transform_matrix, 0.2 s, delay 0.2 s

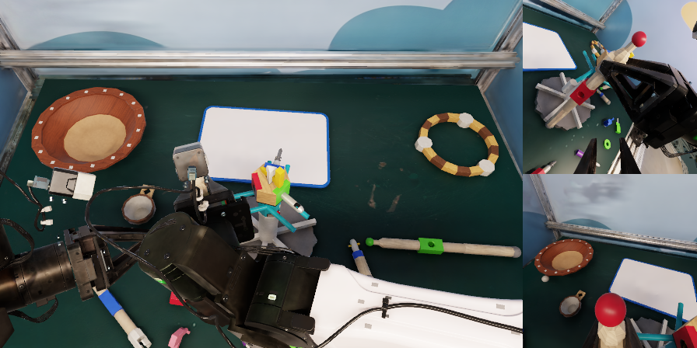R 275 88 253, 92 25 -31, 28 -96 3, 18. L 206 157 234, 45 -86 -24, -52 -47 71, 23. Camera 4 10 703, 54 -1 -84, -1 -100 1
right matrix: 0.291 0.275 0.916 0.275 0.115 -0.961 0.252 0.088 0.950 0.032 -0.311 0.253; gripper: 0.018
left matrix: 0.726 -0.525 0.445 0.206 0.189 -0.470 -0.862 0.157 0.661 0.710 -0.242 0.234; gripper: 0.023

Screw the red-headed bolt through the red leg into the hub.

right matrix: 0.253 0.246 0.936 0.282 0.061 -0.969 0.238 0.069 0.966 -0.003 -0.260 0.276; gripper: 0.000
left matrix: 0.725 -0.526 0.445 0.206 0.188 -0.470 -0.862 0.157 0.663 0.709 -0.242 0.234
